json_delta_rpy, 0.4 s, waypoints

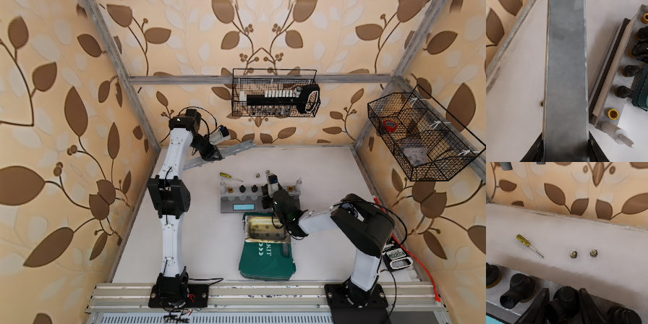R 387 -20 117, 91 30 -28, 31 -95 0, 32. L 482 186 223, 22 -52 -82, -91 -42 3, 38. Camera -144 71 879, 67 1 -75, 0 -100 -1

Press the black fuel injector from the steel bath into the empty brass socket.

{"right": {"position": {"x": -8.0, "y": -5.6, "z": -30.8}, "rotation": {"roll": -1.9, "pitch": 4.7, "yaw": 0.1}, "grip": 0.00}, "left": {"position": {"x": -0.1, "y": -0.1, "z": 0.2}, "rotation": {"roll": 0.0, "pitch": 0.0, "yaw": 0.1}, "grip": 0.00}}
